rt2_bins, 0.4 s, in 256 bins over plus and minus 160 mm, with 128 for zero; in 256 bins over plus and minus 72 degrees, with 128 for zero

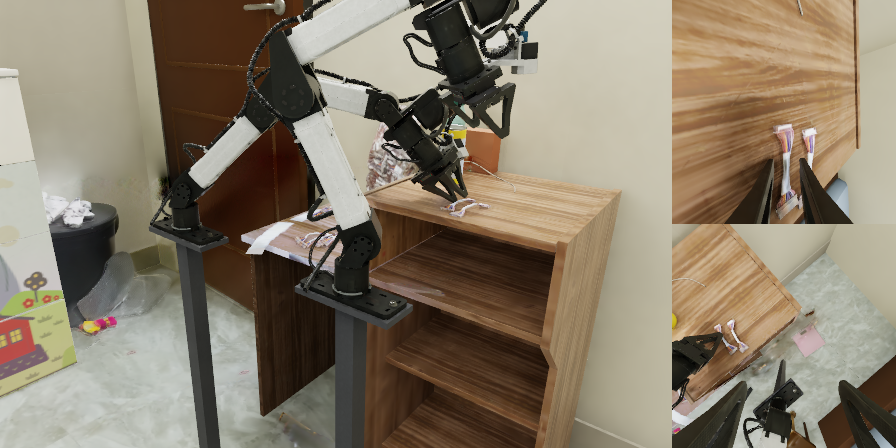R 135 -416 394, 37 -31 -88, -64 -77 0, 94. L 310 -294 212, 29 -60 -74, -13 -80 59, 26. Camera -644 -741 523, 73 59 -35, 63 -77 0

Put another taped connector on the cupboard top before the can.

0 128 128 128 128 128 128 0 116 159 153 130 127 128 186
